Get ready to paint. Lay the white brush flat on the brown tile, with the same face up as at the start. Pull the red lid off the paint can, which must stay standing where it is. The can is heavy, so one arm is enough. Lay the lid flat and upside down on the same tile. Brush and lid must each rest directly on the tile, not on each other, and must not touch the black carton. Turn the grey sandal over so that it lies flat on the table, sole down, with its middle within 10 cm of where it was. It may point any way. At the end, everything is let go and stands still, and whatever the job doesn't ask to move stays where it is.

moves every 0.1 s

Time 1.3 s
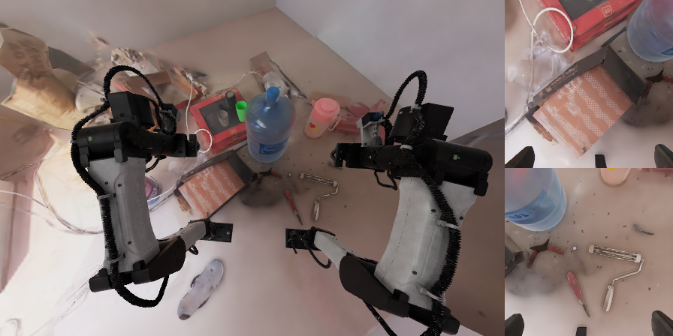C569 R577610300503586550600500495094 L442609311505588548600498495094

L489505502498492500500
L479509504496484499500
L460520506492471499500
L442530507489460498500
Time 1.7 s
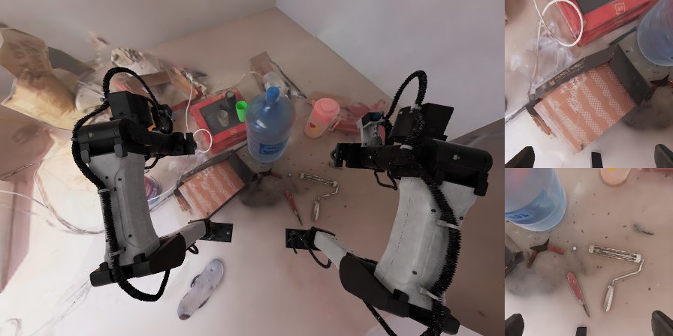C569 R577610300503586550600500495094 L436612312498590544599497511094

L430537505487453498500
L425540503486450499500
L423540499486449500500
L422539496487449501500
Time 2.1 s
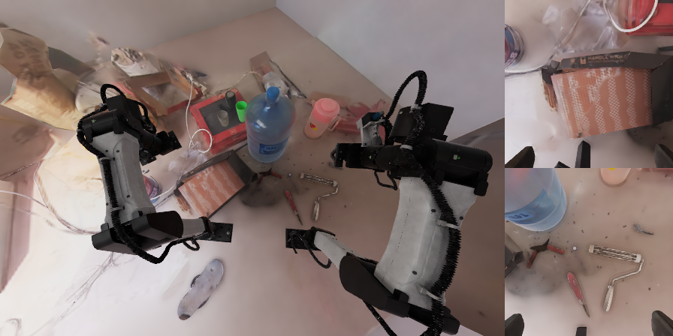C569 R577610300503586550600500495094 L414626313484596521583501556094

L421534494489449503500
L421529493491450505500
L421528492493451508500
L422530489493452509500
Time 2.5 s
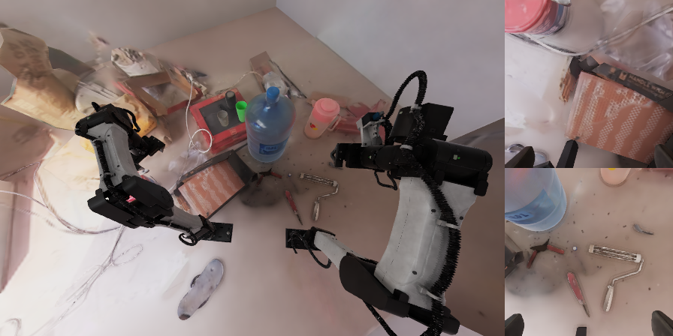C569 R577610300503586550600500495094 L390639312477597499546512588094

L423533487494454510500
L423535486495455511500
L423537484497456513500
L423537484498457515500
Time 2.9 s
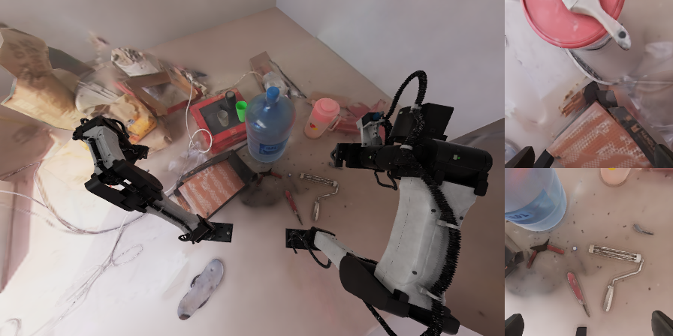C569 R577610300503586550600500495094 L366653310474595483503518598094

L425538483500459516495
L425539482501461518495
L431539480502464517500
L435538479503467517500
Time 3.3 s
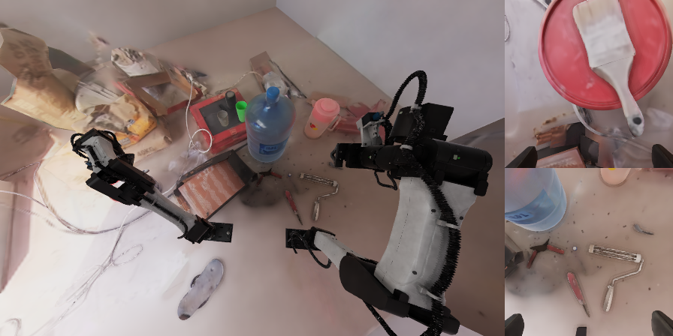C569 R577610300503586550600500495094 L344667306469592474465514592090

L444532481503472516500
L452526483503476515500
L463517488502481513500
L471511491502485511500
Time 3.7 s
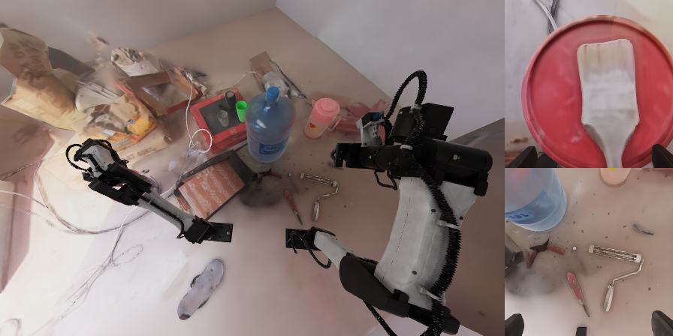C569 R577610300503586550600500495094 L332675302465589471445506584090

L482505493500490508500
L489503493499493505500
L493502493498496503500
L494502493497497502500
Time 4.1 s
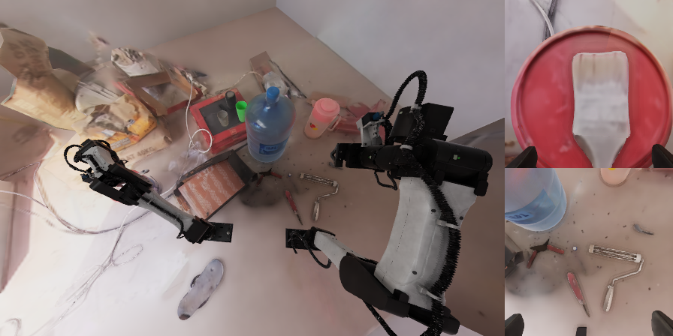C569 R577610300503586550600500495094 L328676303462588472440500580090

L495503492497497502500
L495503492497497502500
L496503492497497501500
L497504494
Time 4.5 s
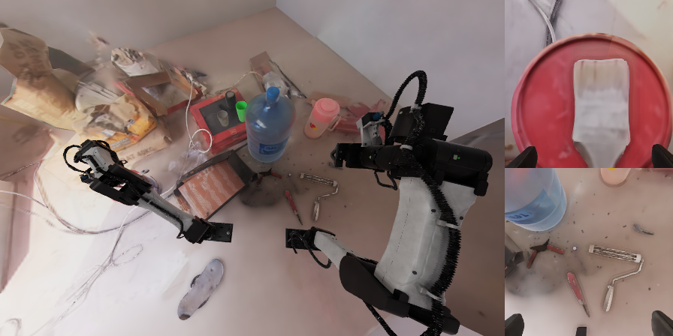C569 R577610300503586550600500495094 L327676302461587470438500579090

L499503496
L501500498
L502499500
L502499500
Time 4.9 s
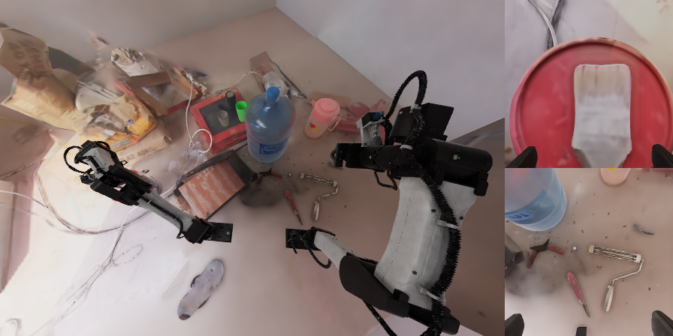C569 R577610300503586550600500495094 L326677301461586469437500578090

L502499501
L502499501
L502499500
L503500500
L503500500
L503500500
L502500500
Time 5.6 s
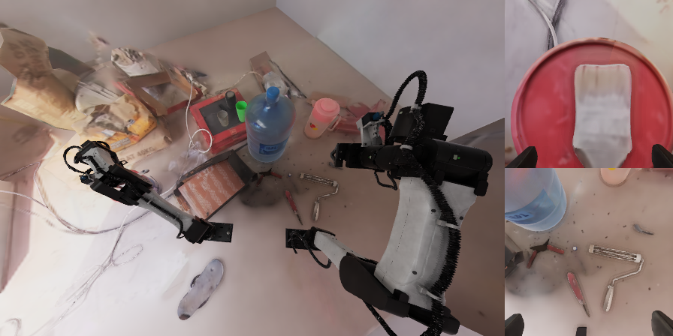C569 R577610300503586550600500495094 L326677301461587468437501578090

hold
hold
hold
L493507501
L486513502
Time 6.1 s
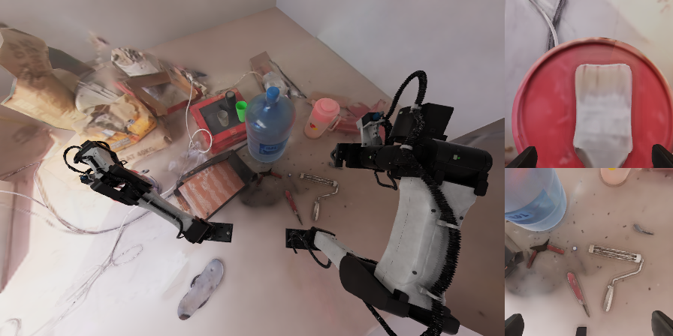C569 R577610300503586550600500495094 L326677301461586469437500578090

L486523502
L492532498
L497532494
L497529496
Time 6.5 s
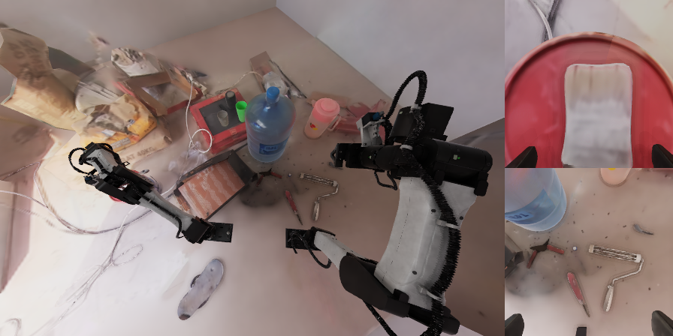C569 R577610300503586550600500495094 L325683301462587467437502578090

L495522498
L494515499
L494511500
L495510499
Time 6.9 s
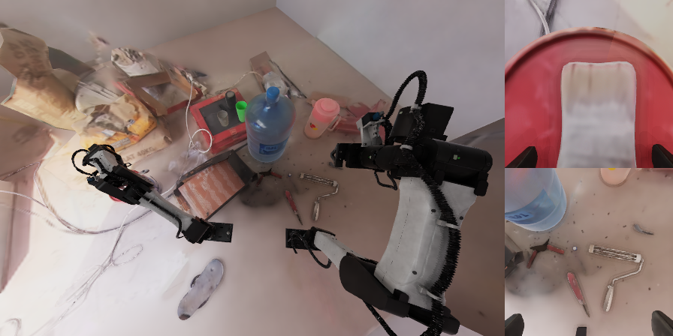C569 R577610300503586550600500495094 L324685301462587468437501578090

L496510498
L497510498
L498508498
L500506500
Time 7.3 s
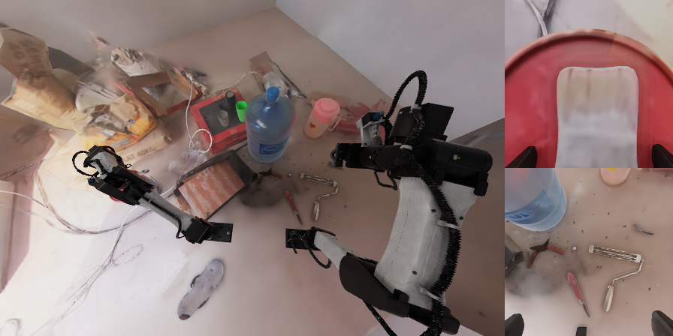C569 R577610300503586550600500495094 L323687301461586468437501578090

L501502501
hold
hold
hold
L502501501
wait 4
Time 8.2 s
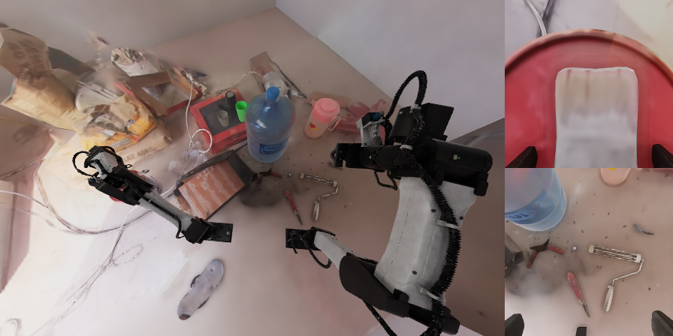C569 R577610300503586550600500495094 L323688301461586468437501578090

L501500501500500499460
L501500501500500499460
L501500501500500499460
L501501501500500499460
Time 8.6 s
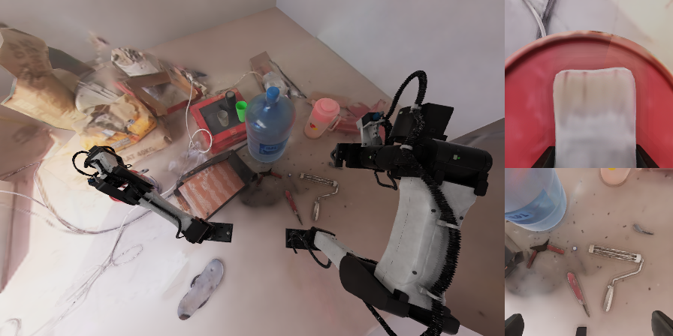C569 R577610300503586550600500495094 L323687301461586468437501578059

L501501501501500499460
L501501501501500499460
L501490501502500501490
L501478502503500502490
L506462503503501503490
L512446504503503504490
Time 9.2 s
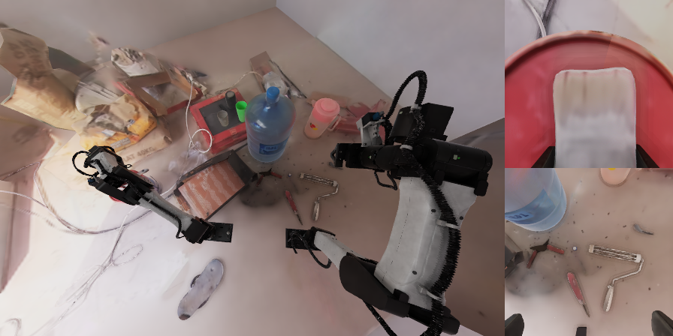C569 R577610300503586550600500495094 L323687300462587468438501578059

L537443509499509500490
L557442516495515498490
L572447527492522499490
L577456534491525500490
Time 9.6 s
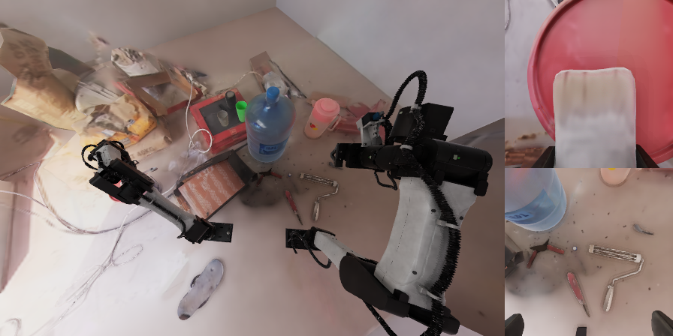C569 R577610300503586550600500495094 L343680304466588467451513586059

L575467531491526503490
L568472526492526507490
L563476523495526511490
L560477526498527515490
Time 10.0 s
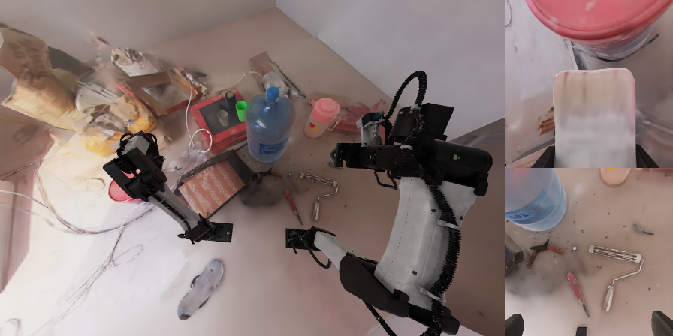C569 R577610300503586550600500495094 L372681311462586467480527594059

L559481530503528517490
L560485532507528517490
L561490530510528515490
L562494530513529514490
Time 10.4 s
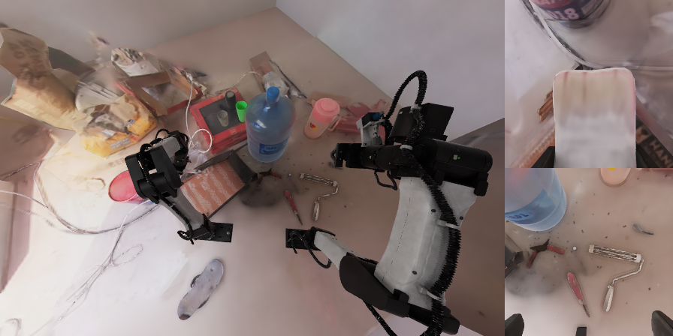C569 R577610300503586550600500495094 L398685316450584480510529595059

L564498528516529511490
L567501528519530508490
L569504528521530504490
L572506529523530499490
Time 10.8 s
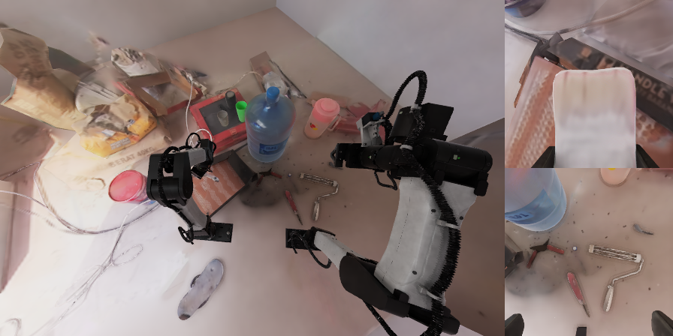C569 R577610300503586550600500495094 L424693317446584503542524587059

L575508528525531493490
L578508527525531489490
L570509525523527488490
L562510524522523488490
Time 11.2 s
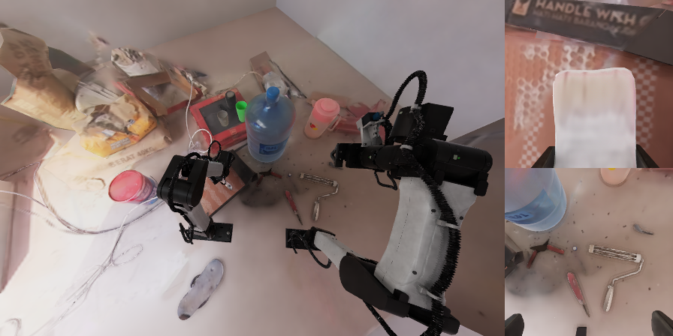C569 R577610300503586550600500495094 L444701316458588523567514573059

L538517519516514491490
L518528509509507496490
L505525507506502498490
L502516509508501499490
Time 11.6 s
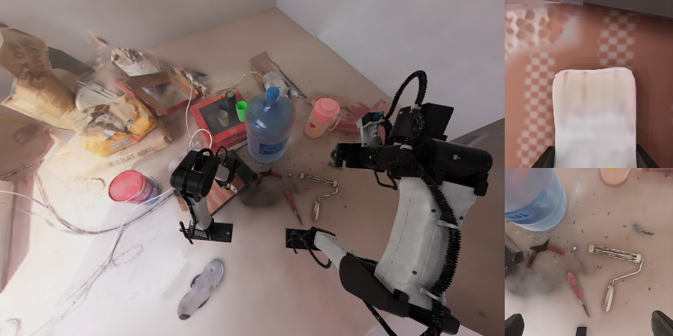C569 R577610300503586550600500495094 L452713316466589530576507565059

L503501514510501499490
L503498509508501499490
L502497507506501499490
L502497507506501499490
